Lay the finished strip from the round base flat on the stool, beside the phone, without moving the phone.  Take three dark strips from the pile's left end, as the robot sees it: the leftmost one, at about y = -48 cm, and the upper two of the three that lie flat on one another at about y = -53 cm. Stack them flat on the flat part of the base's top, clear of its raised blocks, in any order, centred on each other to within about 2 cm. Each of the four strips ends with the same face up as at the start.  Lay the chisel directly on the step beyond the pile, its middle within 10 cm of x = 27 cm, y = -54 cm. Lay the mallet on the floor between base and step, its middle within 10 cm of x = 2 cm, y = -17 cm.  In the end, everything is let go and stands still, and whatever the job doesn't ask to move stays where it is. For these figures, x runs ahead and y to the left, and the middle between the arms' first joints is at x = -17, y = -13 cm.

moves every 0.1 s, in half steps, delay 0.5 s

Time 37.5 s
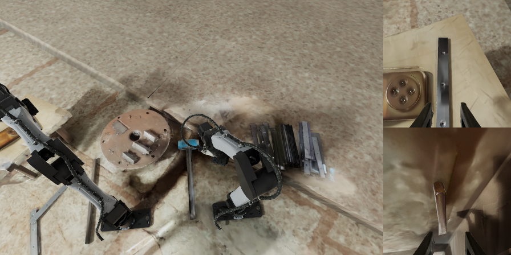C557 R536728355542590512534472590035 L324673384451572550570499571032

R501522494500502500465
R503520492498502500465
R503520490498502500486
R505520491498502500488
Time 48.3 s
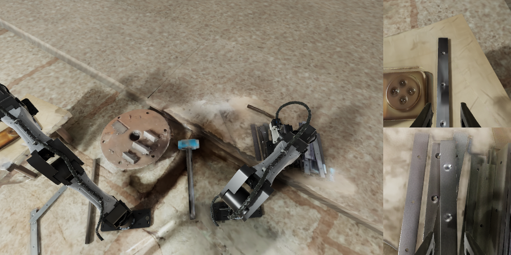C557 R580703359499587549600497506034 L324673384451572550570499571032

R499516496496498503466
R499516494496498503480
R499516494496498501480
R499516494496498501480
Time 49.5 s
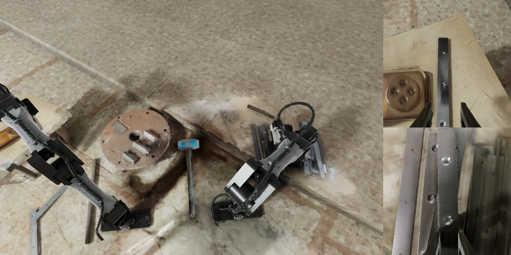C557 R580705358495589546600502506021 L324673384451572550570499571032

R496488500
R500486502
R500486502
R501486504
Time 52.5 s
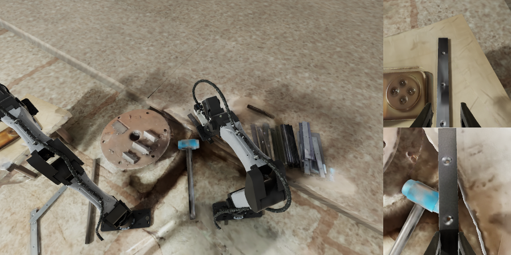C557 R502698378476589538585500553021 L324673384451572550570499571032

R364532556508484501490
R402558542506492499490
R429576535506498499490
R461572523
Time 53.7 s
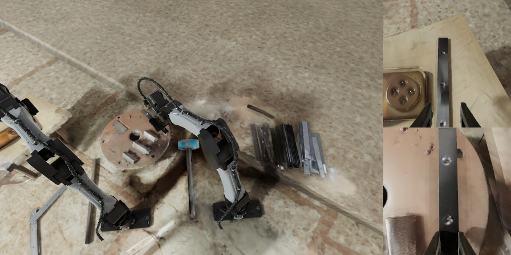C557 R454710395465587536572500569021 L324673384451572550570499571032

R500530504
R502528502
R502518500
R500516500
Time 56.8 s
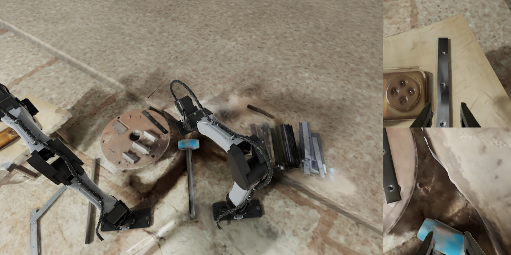C557 R495704386482587546591497542034 L324673384451572550570499571032

R664468442504522499500
R659470441504518499500
R653472441504514499500
R640484443504512499500
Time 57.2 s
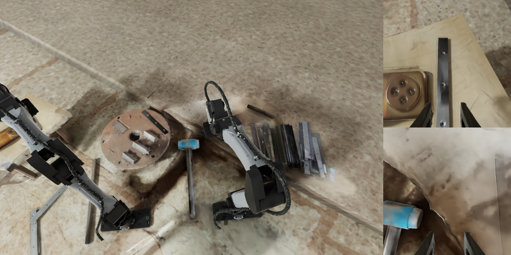C557 R526701381495586551598496518034 L324673384451572550570499571032

R629494450504510499500
R591502463506504499500
R566508476506502497500
R528494489509494495500
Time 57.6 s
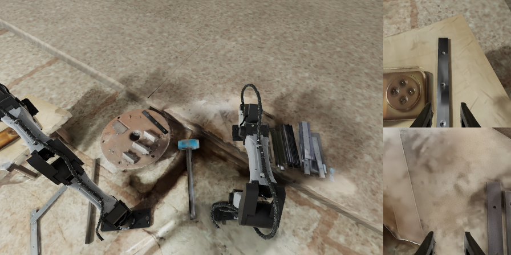C557 R558700374507586550600495494034 L324673384451572550570499571032

R508478501513492496500
R497468506513490496500
R496468503510492497500
R496470501508494497500
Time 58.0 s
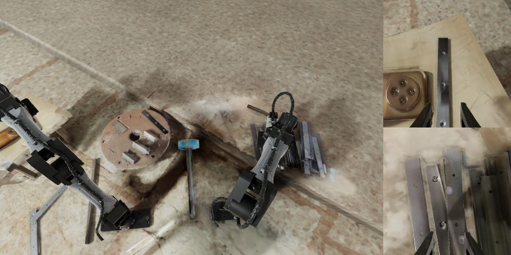C557 R579704366513588546598496480034 L324673384451572550570499571032

R496470500508494497500
R496472500508496497500
R496474500506498497500
R498480500
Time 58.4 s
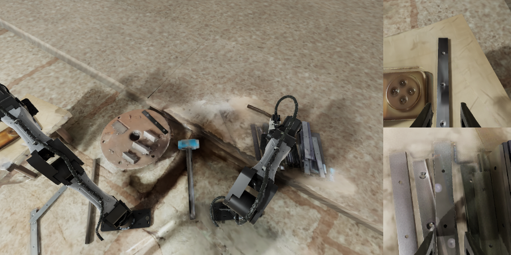C557 R580705366513587548598495483034 L324673384451572550570499571032

R500488500
R502492502
R502496500
hold
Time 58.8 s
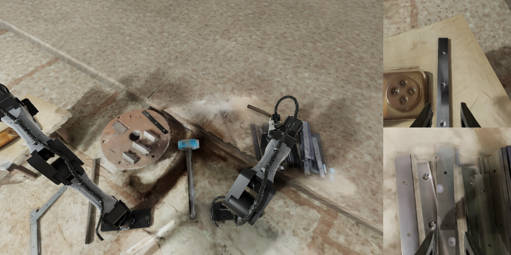C557 R579703366512585551599495484034 L324673384451572550570499571032

hold
hold
R500512502498500504500
R499524506493498507500
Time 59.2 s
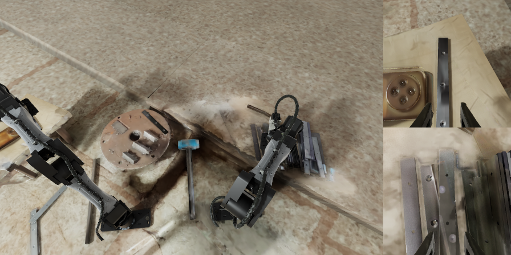C557 R579702366512585551599495485034 L324673384451572550570499571032

R500534504489498509500
R500540502489498511500
R498536500489500509500
R496534498489500509500
R496528498491500507500
R496522498493500505500
R497518496496500503466
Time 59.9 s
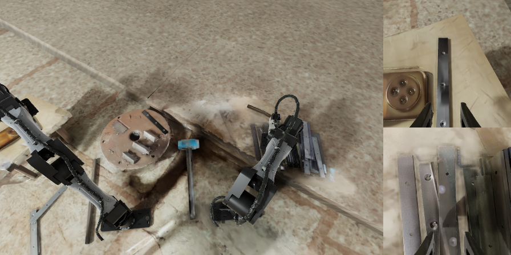C557 R579705366509587548599498485034 L324673384451572550570499571032

R497518496496500503466
R497520496494500503480
R497520496494500503480
R497520494494500503480
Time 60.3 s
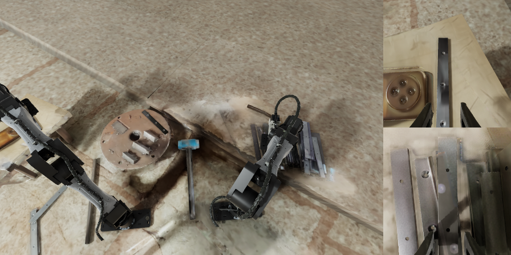C557 R579707367508589546599499485034 L324673384451572550570499571032

R499506496498500500490
R498492498502500496490
R498470498
R498450498
R498438498500500498490
R502428500502500498490
R504442502
R502464500
R500480500
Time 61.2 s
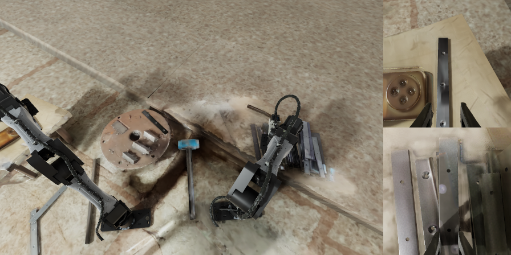C557 R579706366506589545599500486021 L324673384451572550570499571032

R501482504
R503478506505500495490
R505476509507500495490
R507476509507500495490
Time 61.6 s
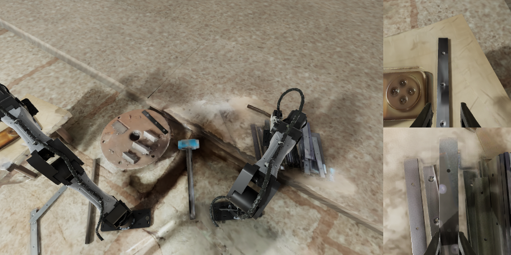C557 R579700366506589545599500486021 L324673384451572550570499571032

R507480505507502495490
R503488504
R500492502
R502494502
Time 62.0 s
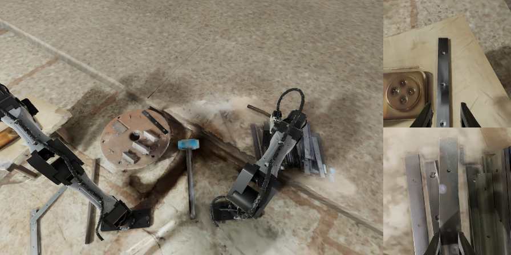C557 R579700366505590544599501486021 L324673384451572550570499571032

R502496500
hold
hold
hold
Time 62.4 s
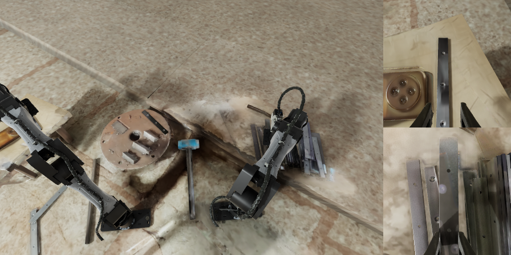C557 R579698366507589545599500486021 L324673384451572550570499571032

hold
hold
hold
hold
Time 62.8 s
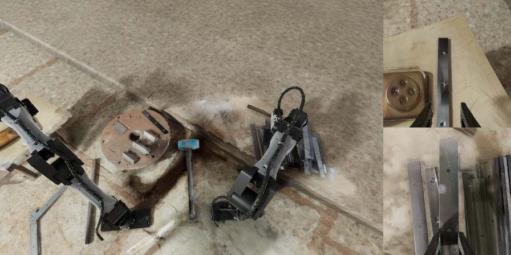C557 R579697366507588546599499486021 L324673384451572550570499571032

R477504505498494500490
R454504510498490500490
R411504519498480500490
R380506525498476502490
R355508528498472504490
R349510529498472504490
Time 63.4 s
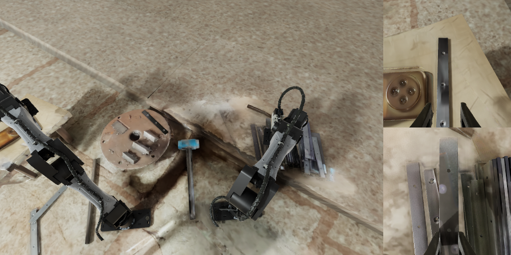C557 R579697367508588546599499485021 L324673384451572550570499571032

R349512531498474502490
R353510534498478500490
R354510538498478500490
R355510544498480500490
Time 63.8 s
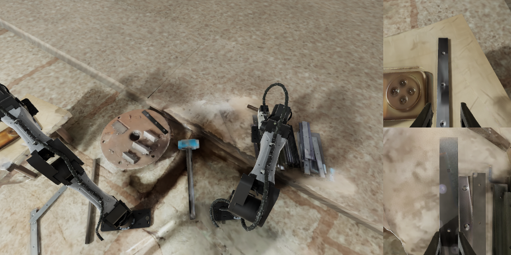C557 R561696372501588548600498502021 L324673384451572550570499571032

R354500554502478500490
R351490560506478501490
R347488559506476501490
R346490557506474499490
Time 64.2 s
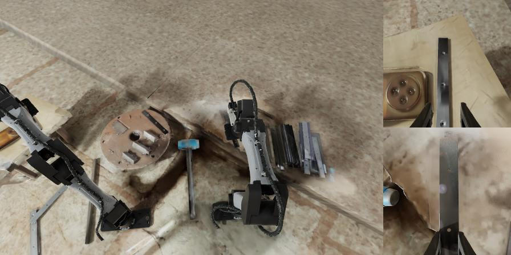C557 R532697376490588546597499524021 L324673384451572550570499571032

R344494555506474499490
R344496553504472499490
R342500551504472500490
R341502549504472499490
